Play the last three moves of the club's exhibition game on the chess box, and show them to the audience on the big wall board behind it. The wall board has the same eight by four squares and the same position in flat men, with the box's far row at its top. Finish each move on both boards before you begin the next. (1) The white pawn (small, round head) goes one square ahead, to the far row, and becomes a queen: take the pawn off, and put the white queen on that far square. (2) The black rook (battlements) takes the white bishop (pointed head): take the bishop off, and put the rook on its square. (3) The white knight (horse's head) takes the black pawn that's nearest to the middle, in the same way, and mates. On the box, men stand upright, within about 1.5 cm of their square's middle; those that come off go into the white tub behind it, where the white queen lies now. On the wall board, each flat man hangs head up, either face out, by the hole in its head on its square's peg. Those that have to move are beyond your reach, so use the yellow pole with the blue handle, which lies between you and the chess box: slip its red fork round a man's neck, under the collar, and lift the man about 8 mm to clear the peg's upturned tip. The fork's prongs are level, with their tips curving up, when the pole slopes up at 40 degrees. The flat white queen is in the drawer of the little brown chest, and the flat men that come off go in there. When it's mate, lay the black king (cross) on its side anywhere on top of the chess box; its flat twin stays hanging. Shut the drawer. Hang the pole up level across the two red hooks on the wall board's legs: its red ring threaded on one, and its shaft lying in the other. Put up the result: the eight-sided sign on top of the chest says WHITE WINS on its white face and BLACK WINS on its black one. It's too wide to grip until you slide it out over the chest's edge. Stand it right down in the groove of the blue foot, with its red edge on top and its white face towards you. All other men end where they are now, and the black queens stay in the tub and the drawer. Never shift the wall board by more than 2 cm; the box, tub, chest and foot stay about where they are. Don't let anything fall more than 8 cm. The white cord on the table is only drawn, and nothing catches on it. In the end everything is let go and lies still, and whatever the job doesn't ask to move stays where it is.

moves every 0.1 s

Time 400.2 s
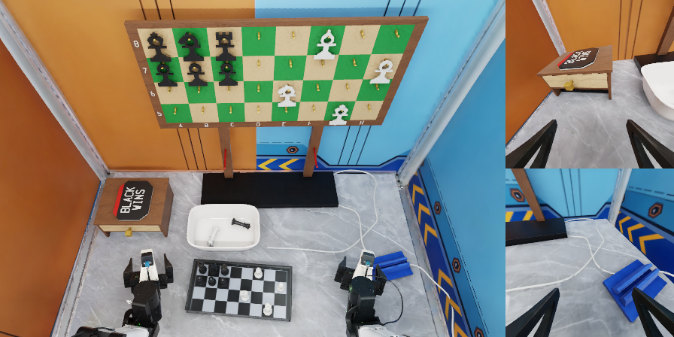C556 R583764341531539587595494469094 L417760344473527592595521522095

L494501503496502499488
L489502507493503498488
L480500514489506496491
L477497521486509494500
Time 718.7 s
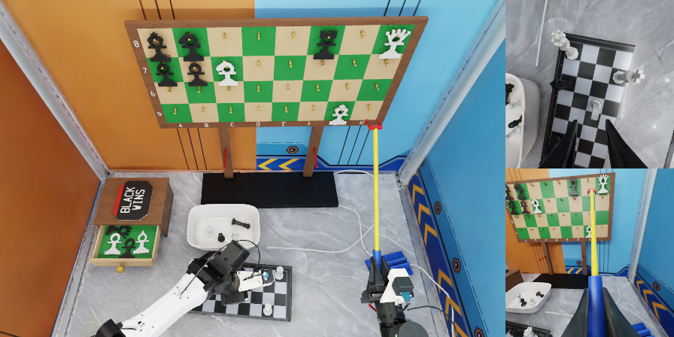C556 R574702322495491599600502505018 L492758319533594511513508401039

L504512497495499500500
L504509497496499500500
L504510497496499500500
L504508497496499500500
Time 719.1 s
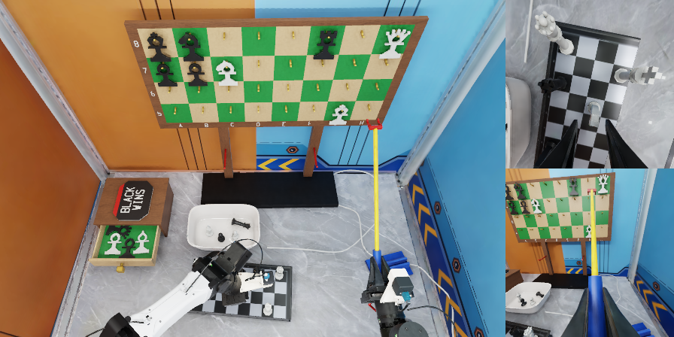C556 R574702322495491599600502505018 L492763318530595508513504401039

L504506498497499499500
L504505498497499499500
L504505498497499499500
L504507498497499499500
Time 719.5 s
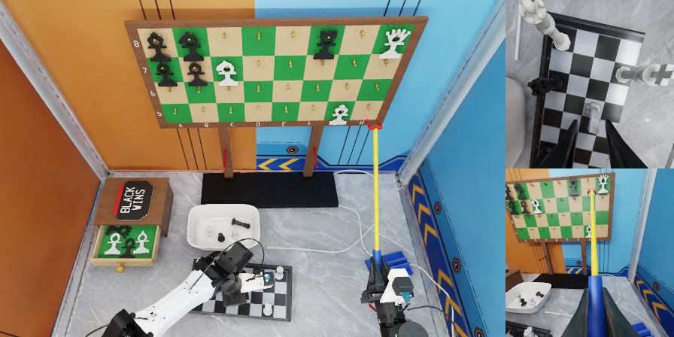C556 R574702322495491599600502505018 L492765318529596506513503401039

L504507498497499499500
L504504498
L504501498
L505499498
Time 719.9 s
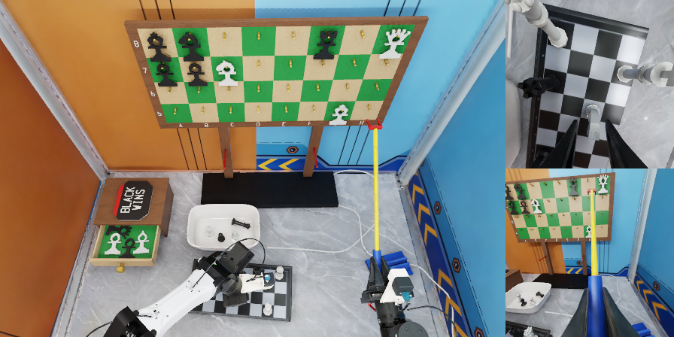C556 R574702322495491599600502505018 L492767318528596505513501401039

L505499498
L505499498
L505499498
L505499498
L504499498
L503499498
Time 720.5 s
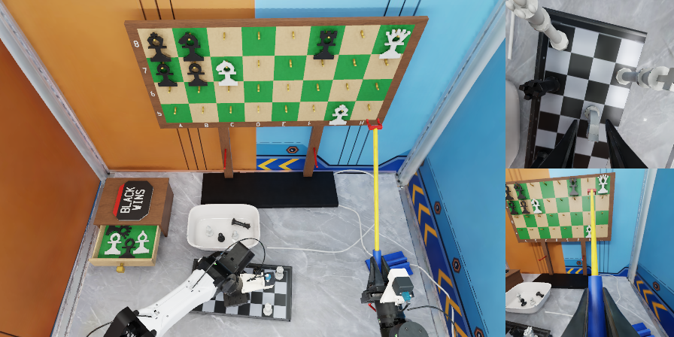C556 R574702322495491599600502505018 L492767318529596505514501401039

L501500499
L500500499
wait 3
L500489500502500499500
L501478501505500496500
L500461504509500495500
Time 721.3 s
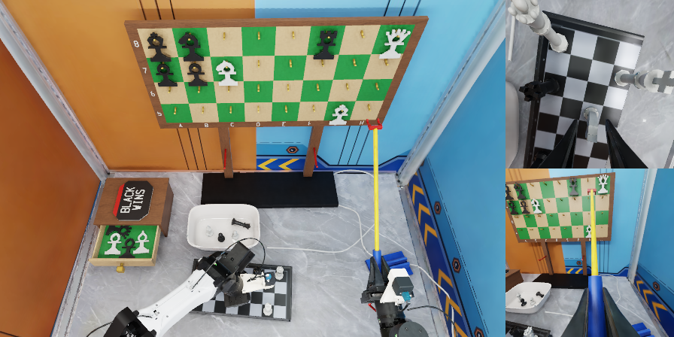C556 R574702322495491599600502505018 L493765318531595505514501401039

L499446507512500494500
L490444512512499500500
L482450518510498508500
L482472516506498511500
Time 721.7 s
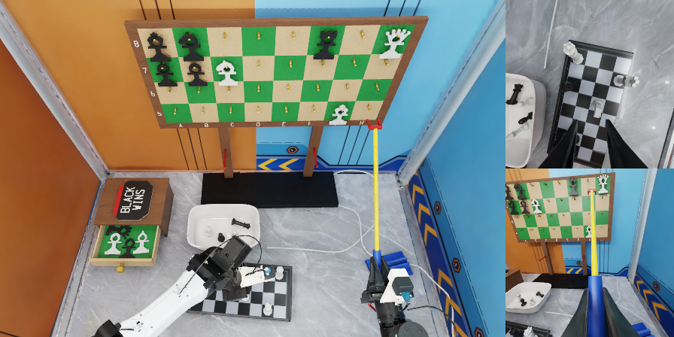C556 R574702322495491599600502505018 L493751321534593515515510402039

L483492508502499511500
L483510503498500510500
L486515502497500509500
L489509504499500507500
